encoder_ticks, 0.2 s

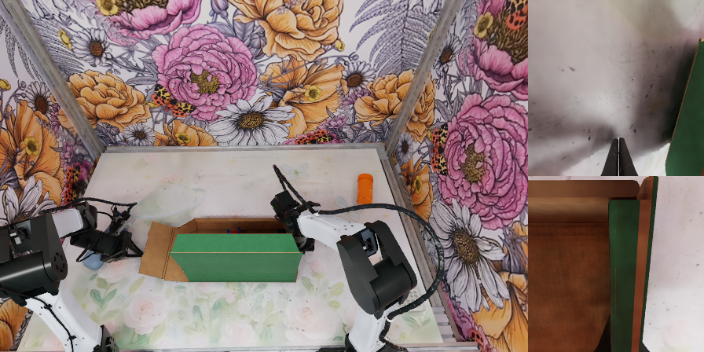R joints 27 102 62 -42 4 28, 302 -163 30, 15 -1 -99, -2 -100 1, 8. L joints 20 110 61 -50 35 20, 302 312 17, 9 -58 -81, 2 -81 58, 0. Camera -119 -69 897, 63 -1 -77, -2 -100 0
2358,3210,2753,1566,2097,2370,8,2278,3299,2743,1484,2450,2274,0

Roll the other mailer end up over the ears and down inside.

2358,3210,2753,1566,2097,2370,0,2272,3288,2741,1487,2481,2272,0
